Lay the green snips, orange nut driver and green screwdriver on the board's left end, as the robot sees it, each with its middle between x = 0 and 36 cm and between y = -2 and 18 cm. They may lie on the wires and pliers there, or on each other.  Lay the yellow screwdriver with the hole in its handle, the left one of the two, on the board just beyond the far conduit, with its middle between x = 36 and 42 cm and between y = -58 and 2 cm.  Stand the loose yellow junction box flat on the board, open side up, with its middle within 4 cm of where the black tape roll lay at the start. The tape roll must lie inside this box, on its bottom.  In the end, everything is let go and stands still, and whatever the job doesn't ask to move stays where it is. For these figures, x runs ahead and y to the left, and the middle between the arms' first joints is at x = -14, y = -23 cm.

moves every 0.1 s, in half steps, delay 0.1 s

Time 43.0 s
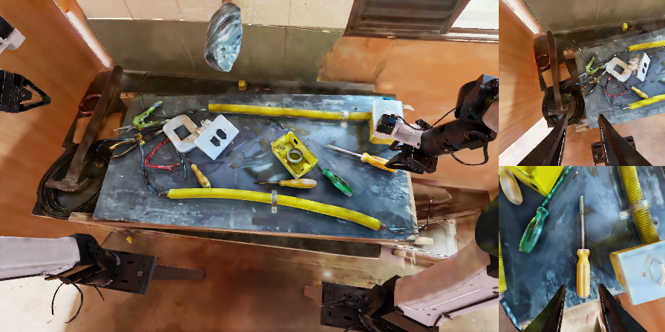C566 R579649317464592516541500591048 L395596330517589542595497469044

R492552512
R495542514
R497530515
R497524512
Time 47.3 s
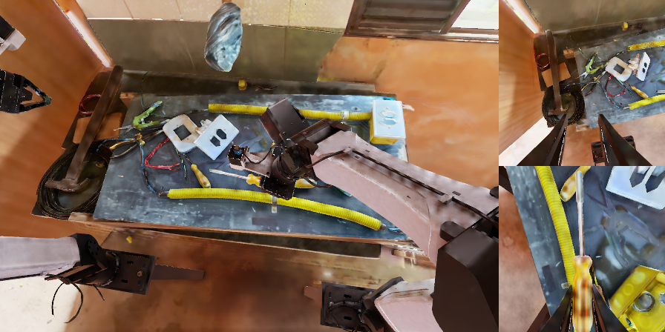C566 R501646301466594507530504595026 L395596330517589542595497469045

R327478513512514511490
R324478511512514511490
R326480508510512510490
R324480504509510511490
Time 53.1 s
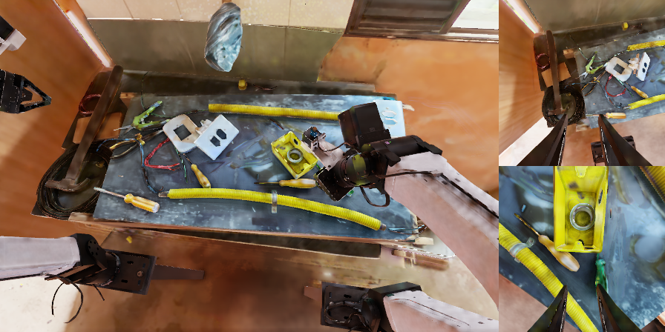C566 R543647305483596524580499561042 L395597330517589542595497469045

R551492486499490502500
R531492487501490503500
R512490489501490506500
R501490491501492506500
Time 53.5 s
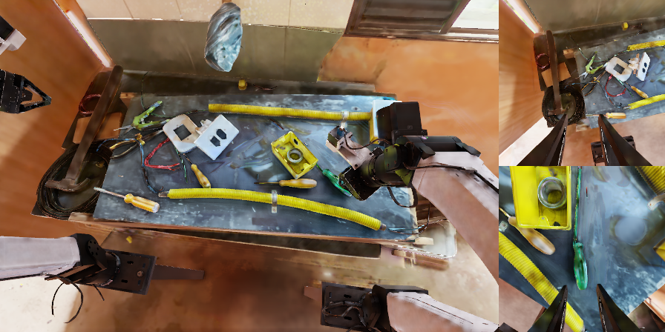C566 R554647304485596523580498560042 L395597330517589542595497469045

R491490492501492506500
R490490493502492504500
R492490494502494504500
R492490494502494504500
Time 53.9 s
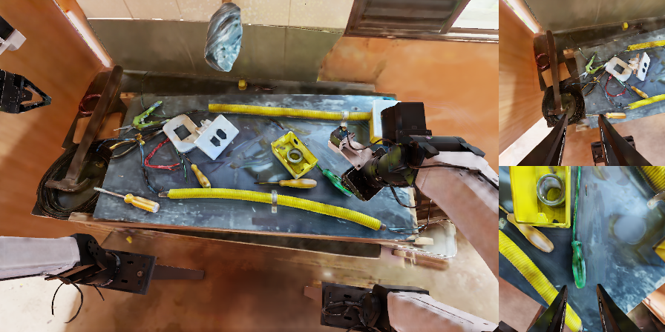C566 R554647304484596523579499561042 L395597330517589542595497469045

R492490494
R495490497
R497492498
hold
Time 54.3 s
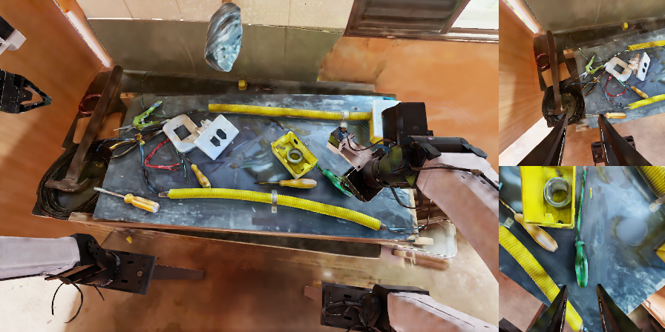C566 R553646303482595523578500563042 L395597330517589542595497469045

hold
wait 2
R494520508
R488538518500498500500
R488554518
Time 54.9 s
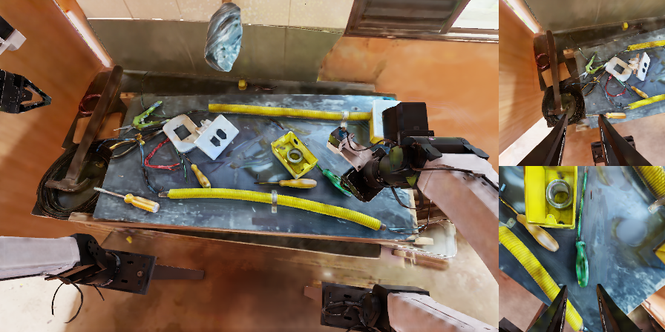C566 R553646304481595524577499563042 L395597330517589542595497469045

R487566515
R492558512
R495546514
R498532513
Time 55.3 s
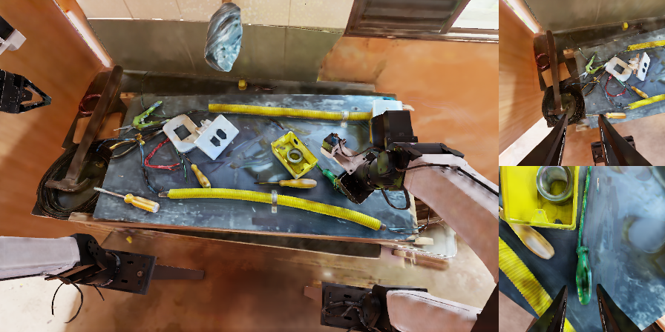C566 R552654304481596522577500564042 L395597330517589542595497469045

R498528511
R498526506
R498528503
R497524501
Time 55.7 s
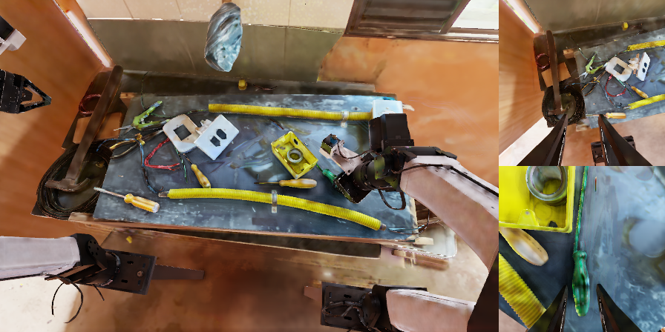C566 R552657306481595524577499564042 L395597330517589542595497469045

R497518501
R498516499
R497514498
R498516496
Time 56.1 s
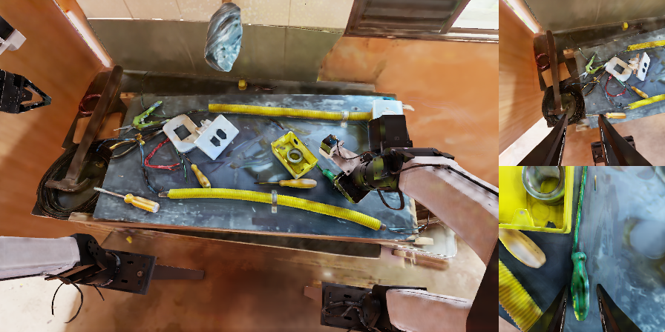C566 R552657306481595525577499564042 L395597330517589542595497469045

R498516496
R498514496
R499508497
hold
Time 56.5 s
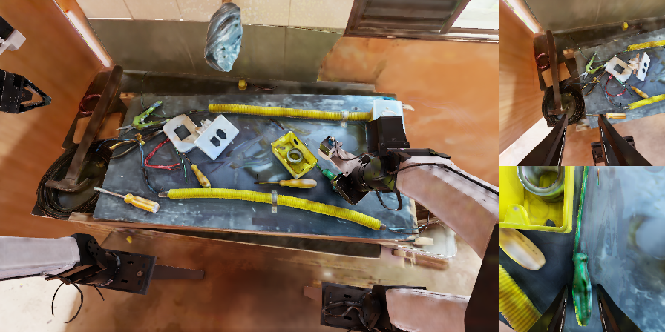C566 R551659306481595523577500564042 L395597330517589542595497469045

hold
hold
R503500499498500499493
R503500499498500499493
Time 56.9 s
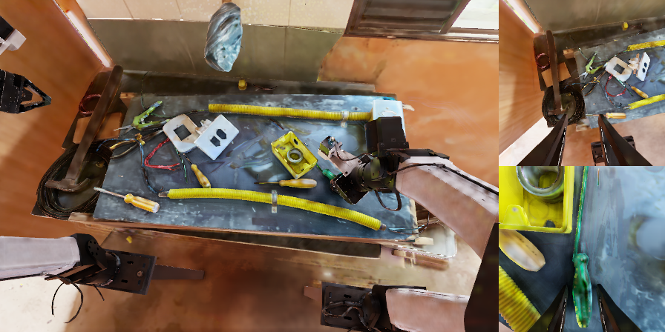C566 R551659306481595524577500564041 L395597330517589542595497469045

R503500499498500499486
R502498501500500500486
R502498501500500500486
R500498500500500500486
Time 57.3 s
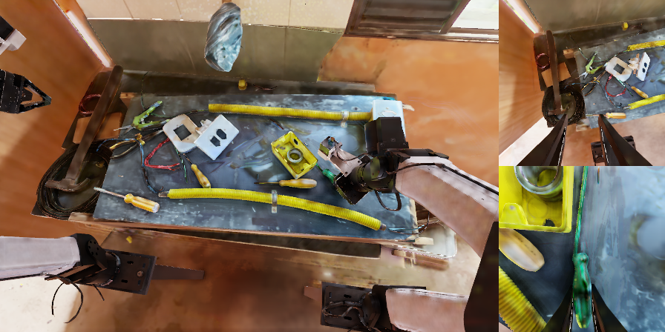C566 R551660306481595523577500563024 L395597330517589542595497469045

R502498501500500500493
R502498501500500500493
R500476500500500500493
R500456500
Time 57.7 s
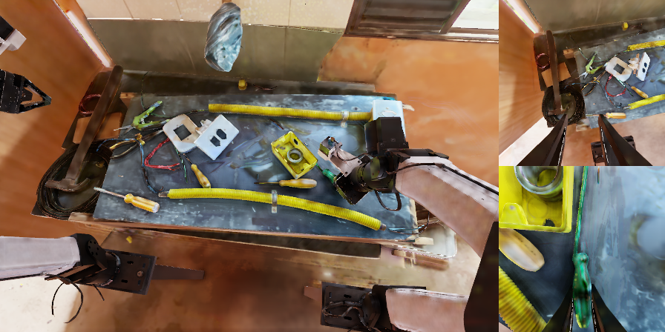C566 R551659306481595523577500563024 L395597330517589542595497469045

R501410503
R500370507
R449382507506492502490
R400418498503486502490
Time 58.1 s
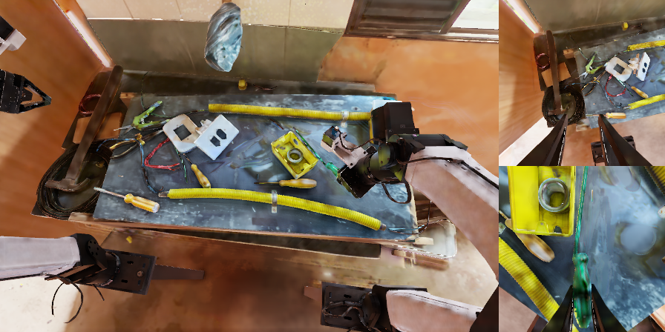C566 R551644309481595526577498564024 L395597330517589542595497469045

R353472482497480505490
R342496487497482505490
R342498504503488507490
R341496520507490507490
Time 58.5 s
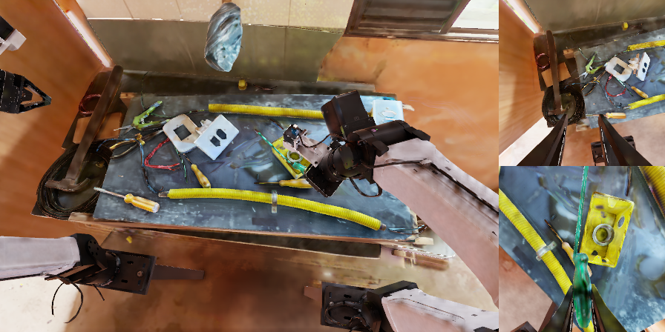C566 R528642304477596518566501576024 L395597330517589542595497469045

R336492529512490511490
R332490534514490512490
R328490533514488512490
R327490530513488513490
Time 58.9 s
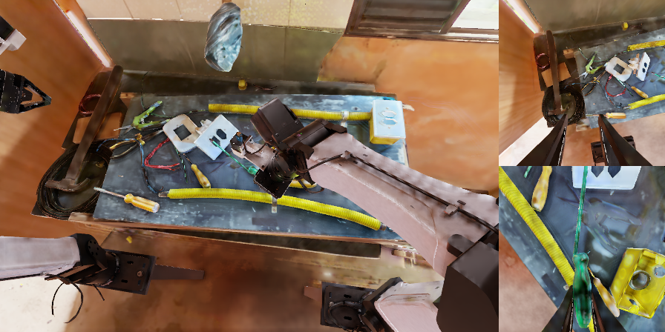C566 R499644304473595515555502584024 L395597330517589542595497469045

R324488528513486513490
R326488525511484512490
R325488524511484512490
R326492518509482511490
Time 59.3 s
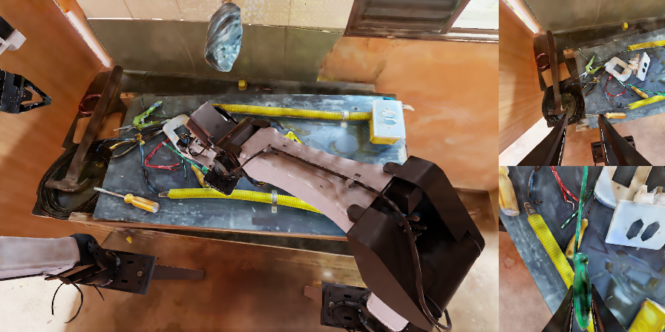C566 R470645307467593516545501589024 L395597330517589542595497469045

R332494512508482510490
R337496508504482508490
R370512506503484507490
R401528503502488504490
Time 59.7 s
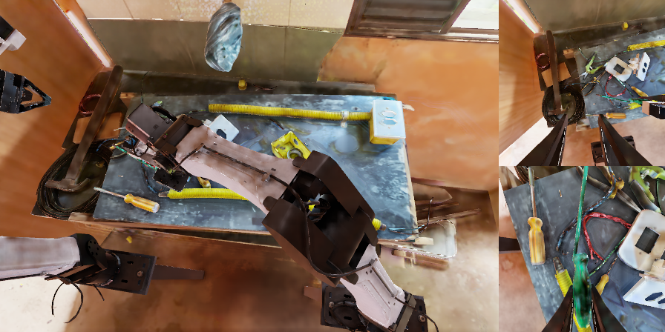C566 R442645309461591515535499594024 L395597330517589542595497469045

R452544496500494500490
R477550499
R488538499
R486530503503498507490
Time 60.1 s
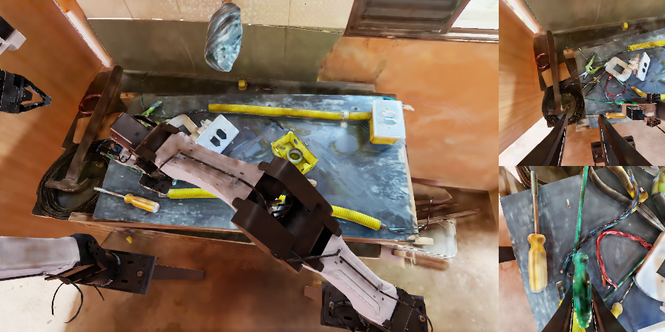C566 R438652309463592513533500595024 L395597330517589542595497469045

R485526504503498507490
R484522506503498507490
R484518506503498507490
R485520504503498507490
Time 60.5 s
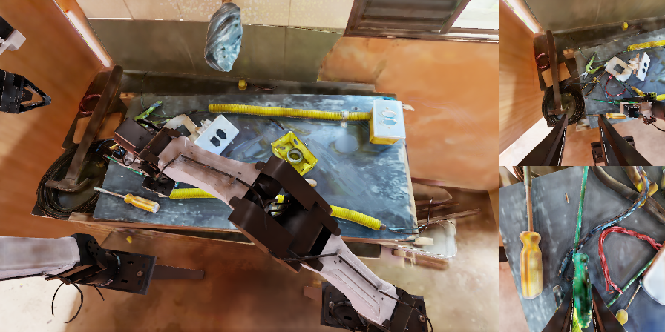C566 R438655309463592513533500595024 L395597330517589542595497469045

R489516502
R489514502
R488508504
R486504503
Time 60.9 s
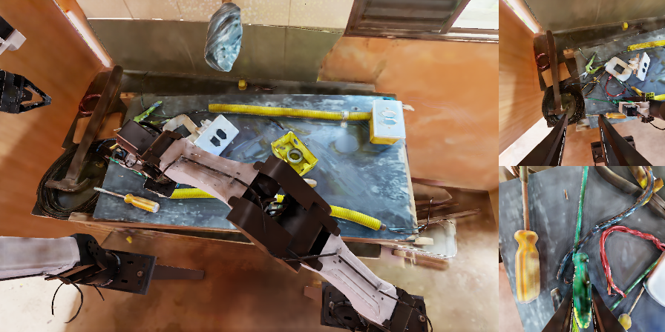C566 R438657309462592513533500595024 L395597330517589542595497469045

R486506503
R488506504
R490506500
R494506498
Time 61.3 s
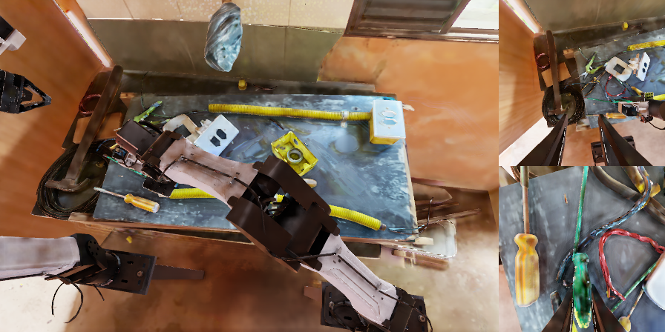C566 R437657309461591514533499595024 L395597330517589542595497469045

R497502498
hold
hold
hold
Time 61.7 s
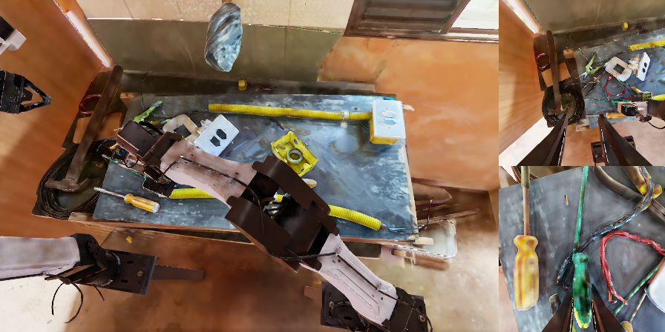C566 R437658309460591514532500595024 L395597330517589542595497469045

hold
R500500500501500498514
R501500498501500498514
R500498500500500500510
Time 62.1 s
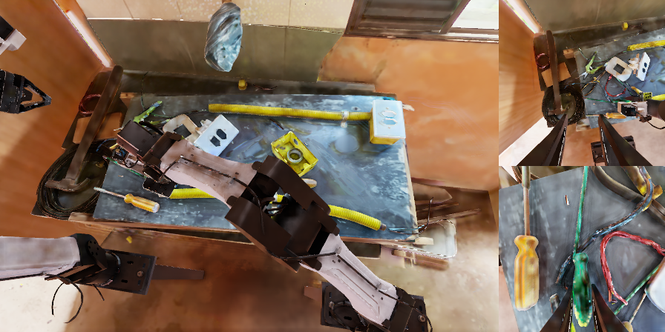C566 R436658309460591514532500595036 L395597330517589542595497469045

hold
R500476500
R500452500
R510424500499504497500
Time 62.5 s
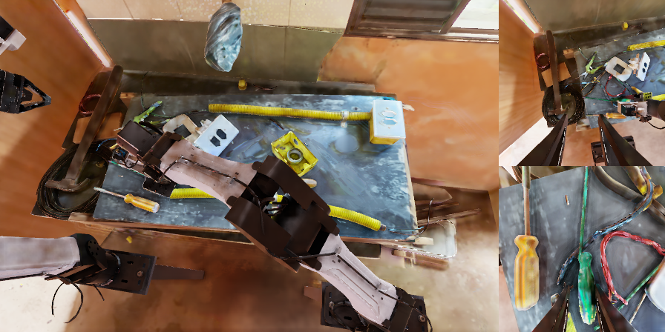C566 R437657309460591514532500595036 L395597330517589542595497469045

R521402502499508497500
R549416499494530491500
R575428500490554486500
R598442506488572482500
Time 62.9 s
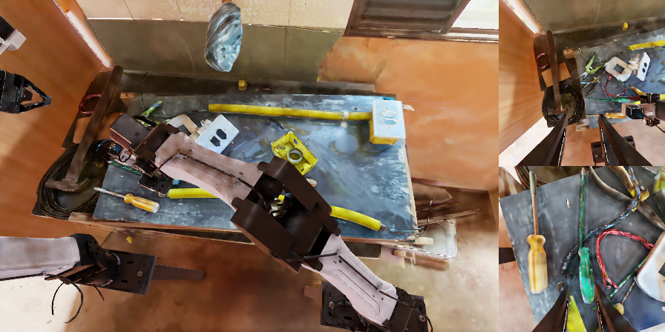C566 R440650308465593513539501592036 L395597330517589542595497469045

R614458507487582479500
R617472509487582477505
R616480514489580478505
R597476517492566483500
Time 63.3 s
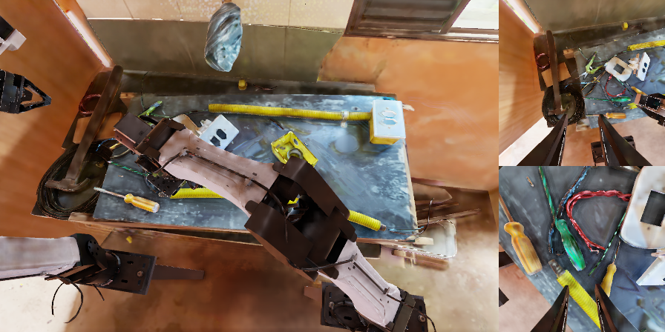C566 R452649307479597515564502576039 L395597330517589542595497469045

R580472513495554487500
R551464510500536493500
R536460507502522497500
R526460508506514499500
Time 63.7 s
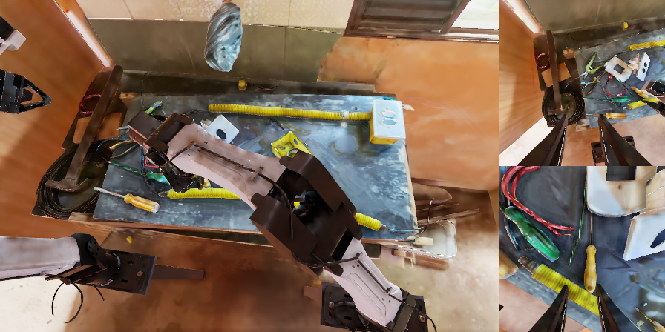C566 R460651308490599513580500560041 L395596330517589542595497469045

R523460508507510500500
R520462509507510500500
R519462511506508502500
R514464512506506502500
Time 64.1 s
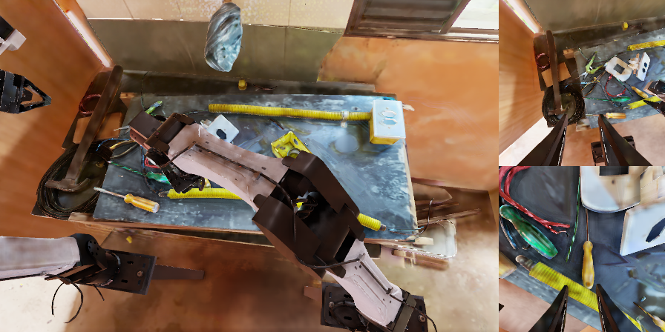C566 R462649308490598515582500558041 L395596330517589542595497469045

R512478508
R509496504
R504506498
R501508498
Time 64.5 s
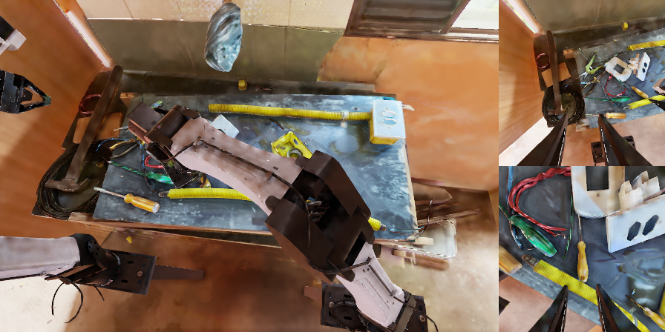C566 R463645310490598517583499556041 L395596330517589542595497469045

R499506497
R498506499
R498506499
R498506499
R498504499
R498506499
R498504499
R498504499
R498504499
R498504499
R494522508498496499500
R489540517498492499500
R487558520498492499500
R487566520499494502500
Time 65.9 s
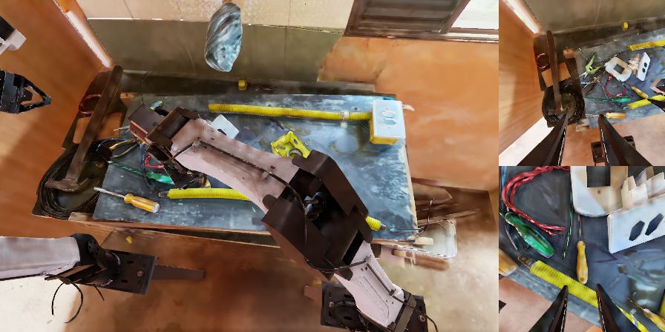C566 R463649310492598516582498557041 L395596330517589542595497469045

R487554515501496503500
R489542509
R490534508
R492530504
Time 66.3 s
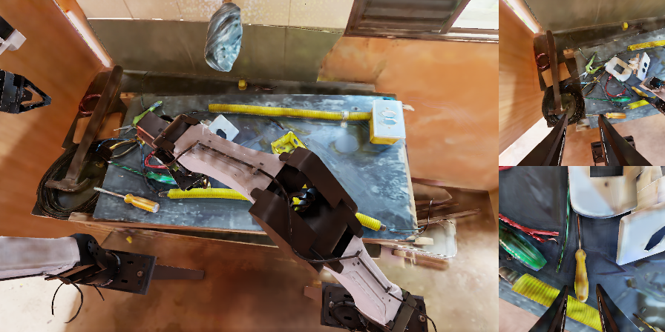C566 R462655312491598517582498558041 L395596330517589542595497469045

R495530504
R496530502
R496526502
R499522502
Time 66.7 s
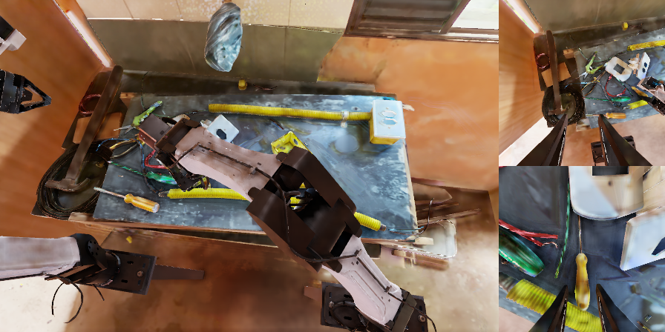C566 R462657312490598517582498558041 L395596330517589542595497469045

R497518501
R499516502
R500516500
R500516500
R500514500
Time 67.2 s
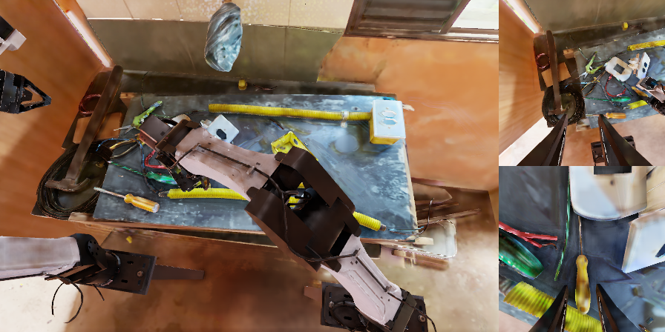C566 R462658312490598517581498558041 L395596330517589542595497469045

R500510500
hold
hold
hold
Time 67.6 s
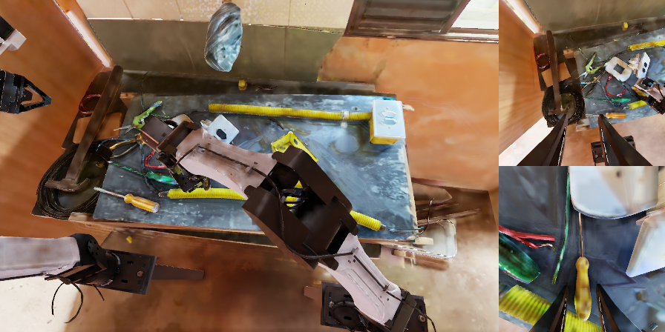C566 R462660312490598516581499559041 L395596330517589542595497469045

hold
R500498500500500500493
R500498500500500500493
R500498500500500500486
R500498500500500500486
R500498500500500500486
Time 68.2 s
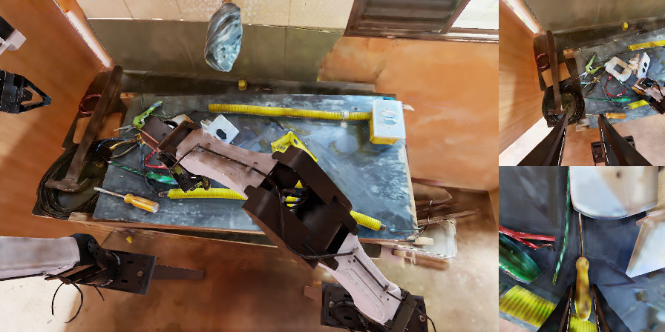C566 R462660312490598516581499559026 L395596330517589542595497469045

R500498500500500500487
R500498500500500500488
R500498500500500500489
R500498500500500500493
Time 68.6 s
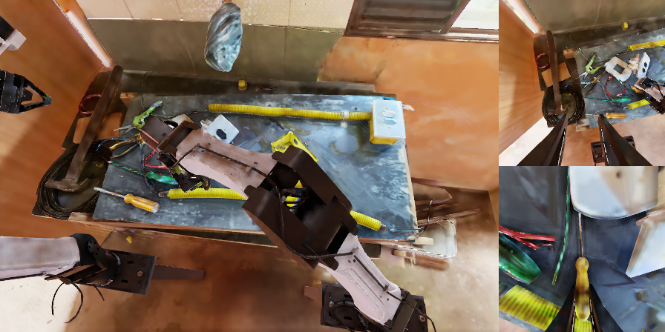C566 R462660312490598516581499559019 L395596330517589542595497469045

R500498500500500500493
R509490497492492494493
R518480495483486486490
R527474489478482483490
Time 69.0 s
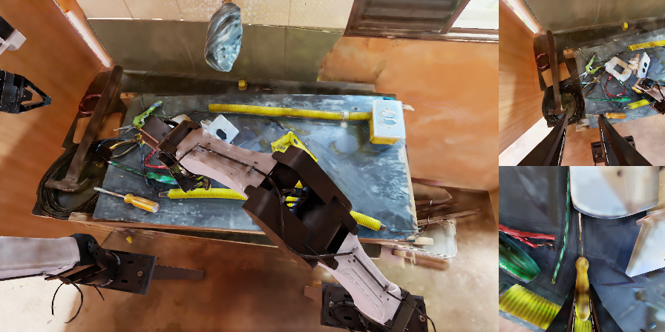C566 R462659312492599513580498561019 L395596330517589542595497469045

R538474480476482482490
R547476462476482479490
R549476456477482480490
R532446466484486484490
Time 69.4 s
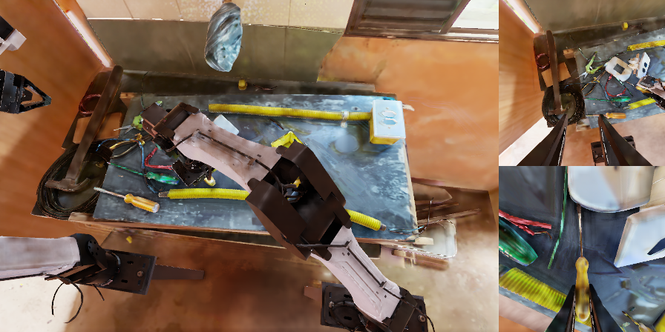C566 R467655311499600504574499567019 L395596330517589542595497469045

R520418477490490490490
R540404515498488499490
R573414538503482499490
R619452564504474498490
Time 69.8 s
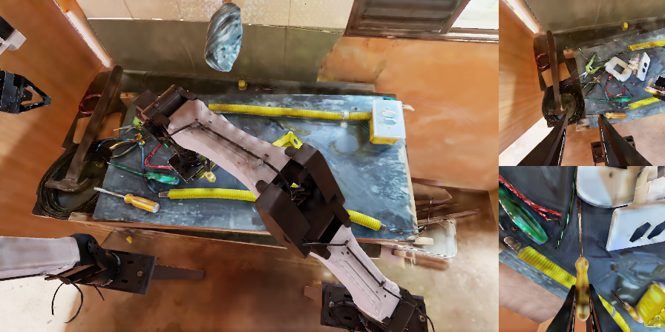C566 R469646311500600502571499571019 L395596330517589542595497469045

R635462586511468502490
R634470598517460507490
R620476608521454512490
R609480610524450511490
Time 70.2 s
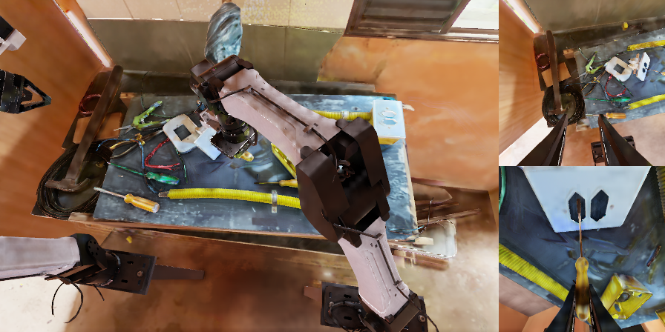C566 R492645324501600501564499577019 L395596330517589542595497469045

R608482612525448512490
R609480610525448512490
R608480607524448511490
R607480606523448513490
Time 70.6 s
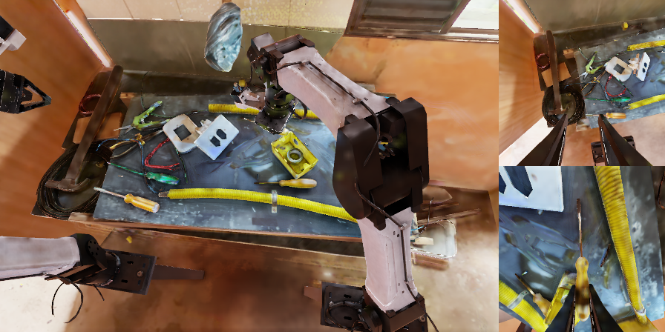C566 R517646343496600509547494588019 L395596330517589542595497469045

R603484608523448513490
R599496611521448512490
R599508603518448510490
R575528578512454508490
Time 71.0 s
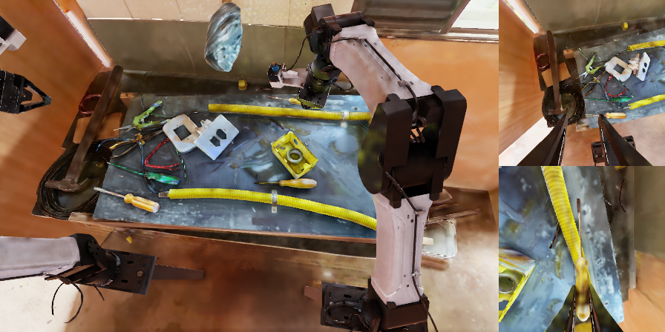C566 R535645360489598518532486594019 L395596330517589542595497469045

R550542551507462507490
R515550517501472506490
R488548504501480506490
R477536501501486506490
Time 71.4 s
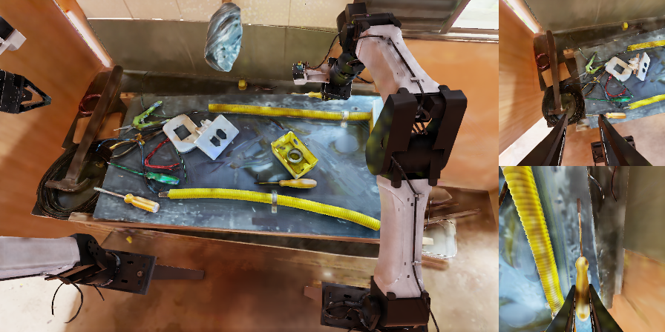C566 R547652368486597519519484597019 L395596330517589542595497469045

R479530503501492506490
R479518505504494505490
R481520504501496506490
R482522498499496504490
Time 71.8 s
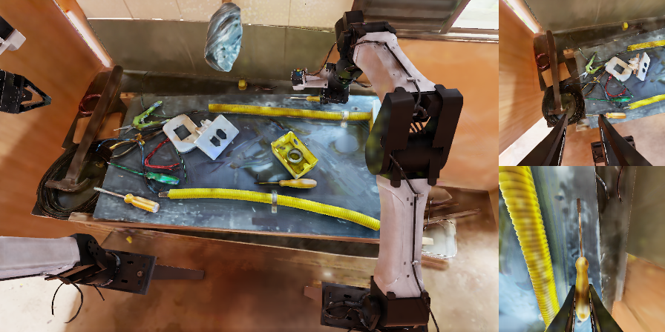C566 R547656368485597519516483597019 L395596330517589542595497469045

R481516499501496506490
R482514498499496504490
R482508498
R483502500
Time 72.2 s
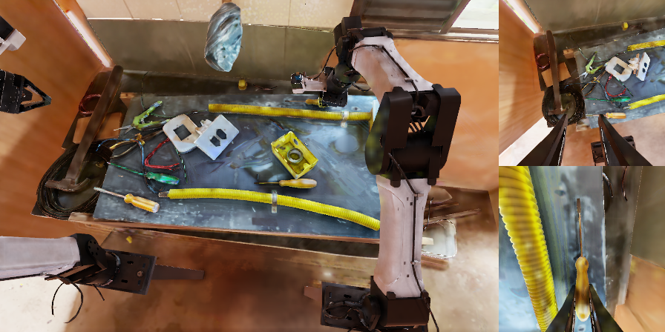C566 R547659368484597519516483597019 L395596330517589542595497469045

R483502500
R481502499
R481502499
R484502499
R487502498
R491502499
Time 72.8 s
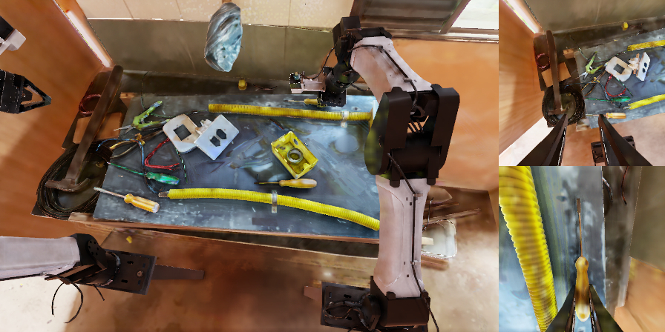C566 R545659368483597519515483597019 L395596330517589542595497469045

hold
hold
hold
hold
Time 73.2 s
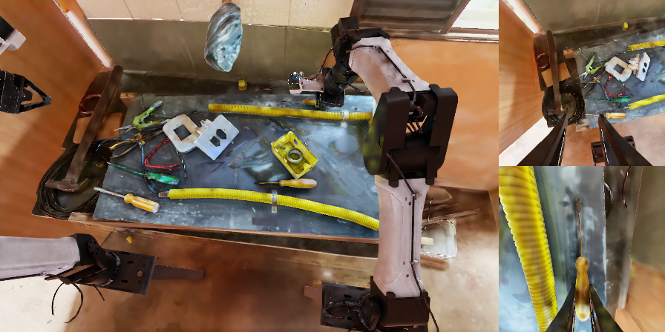C566 R544659368482597519515484598019 L395596330517589542595497469045

hold
R502500501500500500518
R502498501500500500518
R502498501500500500514
hold
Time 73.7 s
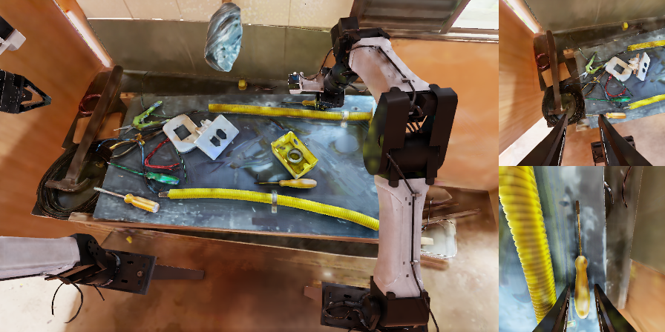C566 R544659368482597519515484598036 L395596330517589542595497469045

R502474501
R502450501
R496416485500506500500
R490398464497512501500
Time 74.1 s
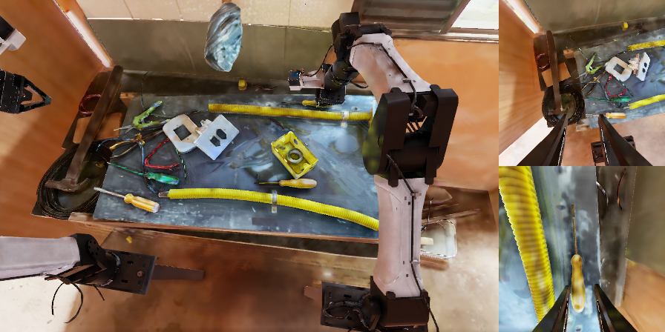C566 R544655369482596521515482597036 L395596330517589542595497469045

R471416415489536502517
R454418382491558503517
R444430358491574503523
R441440370496584502514
